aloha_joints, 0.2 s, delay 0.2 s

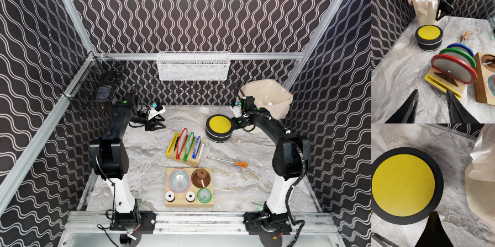R joints 10 112 92 -42 -3 -9, 476 -219 122, 47 13 -87, 31 -95 2, 0. L joints 3 110 100 -64 54 70, 412 184 209, 19 -79 -58, -97 -23 0, 44. Camera -130 56 870, 63 1 -77, 1 -100 -1
[0.049, 1.922, 1.743, -1.115, 0.943, 1.230, 0.48, 0.172, 1.947, 1.609, -0.726, -0.057, -0.149, 0.00]

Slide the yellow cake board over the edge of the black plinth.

[0.049, 1.922, 1.743, -1.115, 0.943, 1.230, 0.49, 0.167, 1.974, 1.603, -0.679, -0.073, -0.139, 0.00]
